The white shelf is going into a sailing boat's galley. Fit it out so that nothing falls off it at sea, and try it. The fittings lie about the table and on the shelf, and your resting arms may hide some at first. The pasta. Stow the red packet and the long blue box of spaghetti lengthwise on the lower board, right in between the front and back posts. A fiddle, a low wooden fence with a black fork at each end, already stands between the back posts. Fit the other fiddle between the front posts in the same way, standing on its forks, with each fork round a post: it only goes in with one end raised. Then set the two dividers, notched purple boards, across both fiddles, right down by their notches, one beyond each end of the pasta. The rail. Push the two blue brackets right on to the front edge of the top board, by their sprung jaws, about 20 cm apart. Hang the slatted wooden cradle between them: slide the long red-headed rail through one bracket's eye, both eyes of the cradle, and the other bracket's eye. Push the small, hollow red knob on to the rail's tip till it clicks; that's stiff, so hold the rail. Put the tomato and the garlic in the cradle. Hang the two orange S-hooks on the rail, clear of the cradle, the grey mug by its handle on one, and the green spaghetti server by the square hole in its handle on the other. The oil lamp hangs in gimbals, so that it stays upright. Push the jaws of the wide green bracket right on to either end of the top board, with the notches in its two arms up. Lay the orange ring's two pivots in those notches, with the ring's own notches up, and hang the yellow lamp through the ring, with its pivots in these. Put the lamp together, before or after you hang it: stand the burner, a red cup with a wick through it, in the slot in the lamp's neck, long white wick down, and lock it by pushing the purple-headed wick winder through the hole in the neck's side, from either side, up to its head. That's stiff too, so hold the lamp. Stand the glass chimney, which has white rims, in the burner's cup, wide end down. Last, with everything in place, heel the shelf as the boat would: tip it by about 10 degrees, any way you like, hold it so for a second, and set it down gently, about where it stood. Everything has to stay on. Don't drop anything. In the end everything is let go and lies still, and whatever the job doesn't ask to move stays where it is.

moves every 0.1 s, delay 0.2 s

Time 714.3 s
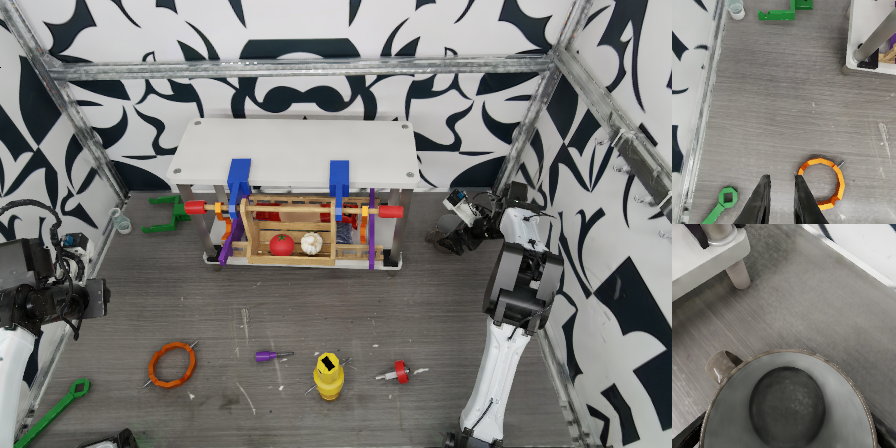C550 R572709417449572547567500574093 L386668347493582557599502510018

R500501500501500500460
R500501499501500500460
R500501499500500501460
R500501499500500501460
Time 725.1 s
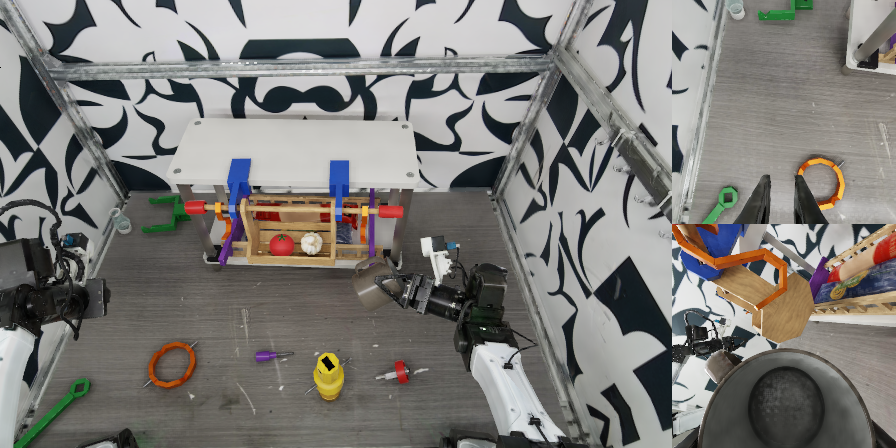C550 R519663352411511544532585542082 L386668347493582557599502510018

R497490518504503502490
R499488516507503501490
R500485515509502500490
R501485514510502500490
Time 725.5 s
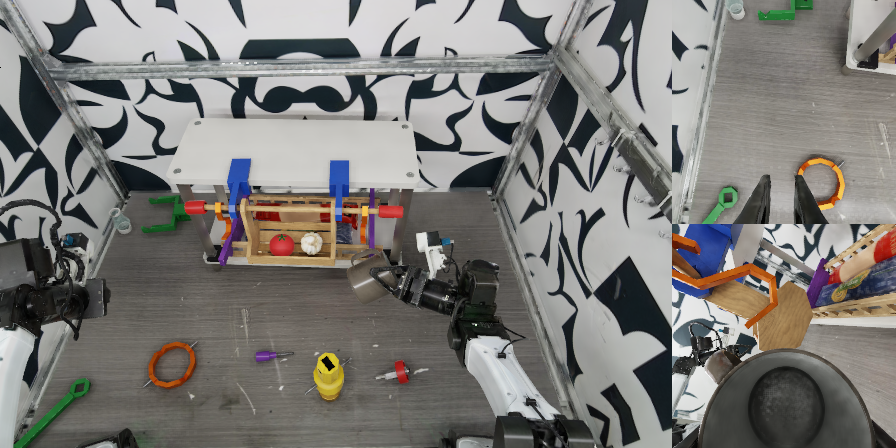C550 R517664356411511545529588537082 L386668347493582557599502510018

R501485514510502499490
R501483514511501499490
R500482513511501499490
R500481510511501499490
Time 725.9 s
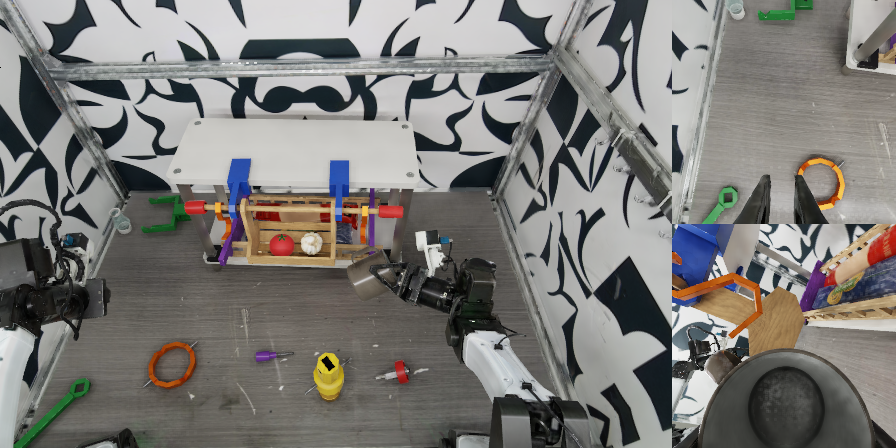C550 R517666359411511545529589536082 L386668347493582557599502510018

R500480508511501499490
R500479506511501499490
R500480506510501499490
R500480506510501499490
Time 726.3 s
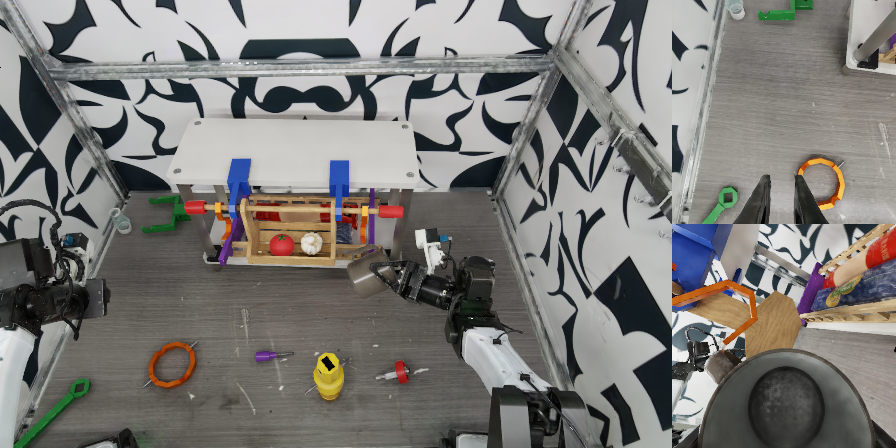C550 R517666360411510545529588537082 L386668347493582557599502510018

R500481506510501499490
R500481506510501499490
R500481506510501499490
R500481506510501499490
R500481506510501499490
R500483505508501499490
R500486505507501499490
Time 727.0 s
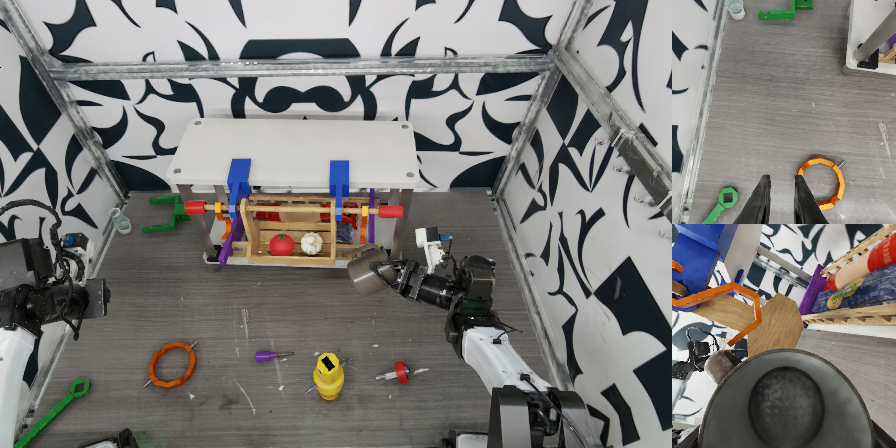C550 R517665360411509546529587539082 L386668347493582557599502510018

R500487504507501499490
R500488504506501499490
R500488504506501499490
R500488504506501499490
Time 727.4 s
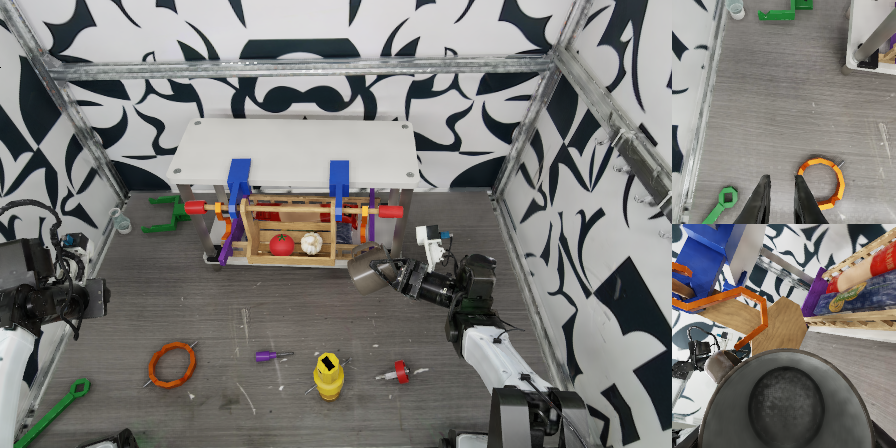C550 R517664360411509546529587540082 L386668347493582557599502510018

R500488504506501499490
R500488504506501499490
R500488504506501499490
R500490503506501499490
R500493501504501499490
R500496500503501500490
R500496500
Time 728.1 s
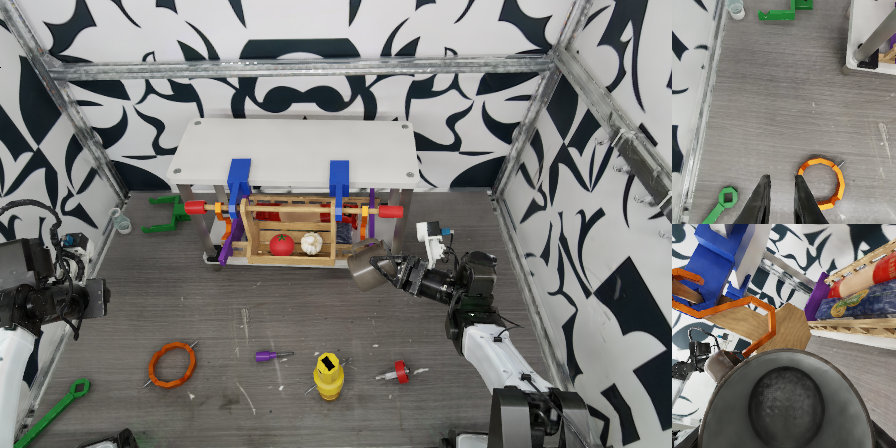C550 R517663361412508547530586542082 L386668347493582557599502510018

R500496499
R500497499
R500498499
R500498498
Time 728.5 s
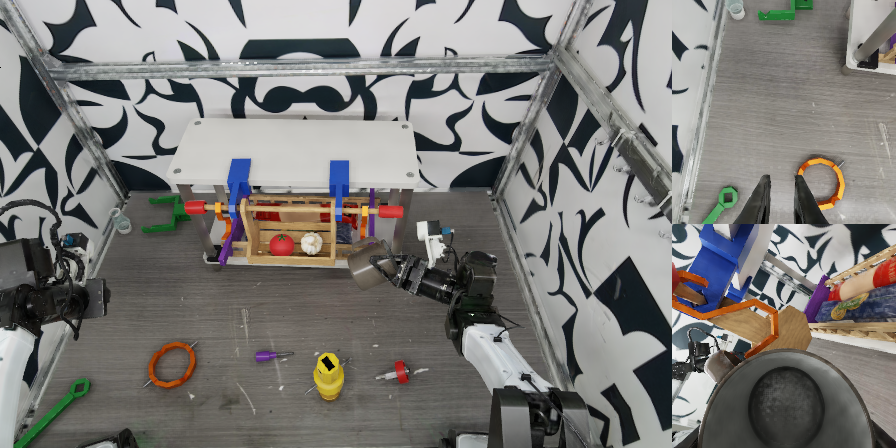C550 R517662362412507547530585543082 L386668347493582557599502510018

R500498498
R500498499
R500498499
R500498498
R500498498
R500498498
R500498499
R500498499
hold
R499499499
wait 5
